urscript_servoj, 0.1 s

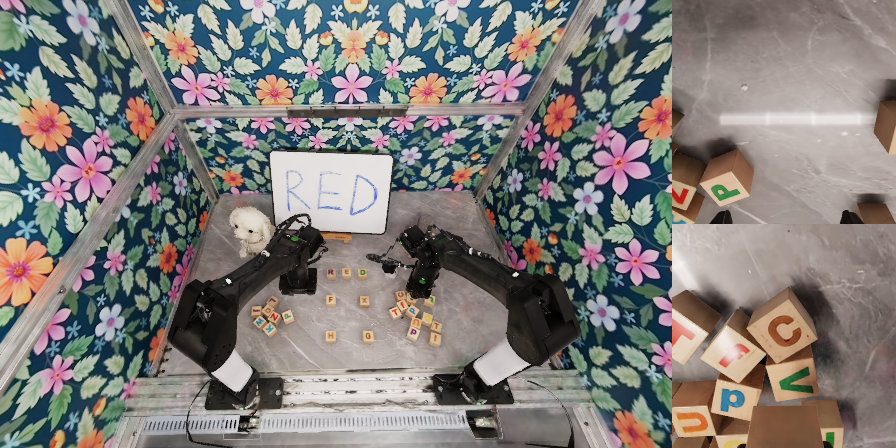R joints 25 93 65 -63 0 -37, 251 -187 90, -1 -1 -100, 89 -46 -1, 28. L joints -30 93 70 -66 0 -29, 248 163 104, -2 1 -100, -1 -100 -1, 49. Camera -100 61 875, 62 -1 -79, -2 -100 0
servoj([0.4414, 1.6194, 1.1414, -1.0924, -0.0031, -0.6426]) # right
rq_move(177) # right
servoj([-0.5182, 1.6224, 1.2136, -1.1500, 0.0052, -0.5129]) # left
rq_move(120) # left

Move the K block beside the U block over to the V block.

servoj([0.3760, 1.6859, 1.2226, -1.0996, -0.0002, -0.7469]) # right
rq_move(255) # right
rq_move(117) # left
